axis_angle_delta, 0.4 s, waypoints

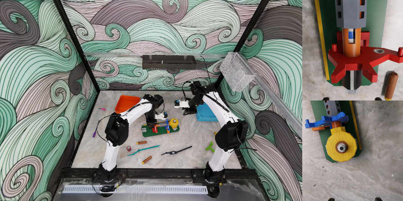R 355 -172 198, 10 32 -94, 99 -2 10, 41. L 310 56 113, -1 0 -100, -98 -20 1, 47. Camera -135 54 887, 65 0 -76, 1 -100 1

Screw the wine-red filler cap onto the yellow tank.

right position: 0.0 0.0 0.0; rotation: -0.01 -0.66 -0.75 0.1; gripper: 4.2
left position: -0.2 0.2 1.3; rotation: 0.36 -0.93 -0.03 0.8; gripper: 4.7
